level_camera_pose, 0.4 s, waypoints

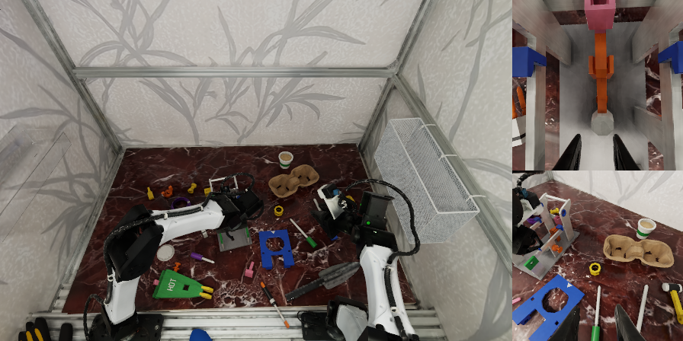R 188 692 406, -55 50 67, 77 0 64, 35. L -96 832 443, -14 88 45, 97 3 24, 31. Camera 892, 0 78 63, 100 0 0
R547673352445550567577500564035 L476708361486588545597503524031

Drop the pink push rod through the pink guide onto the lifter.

L479695351490587549598500519049
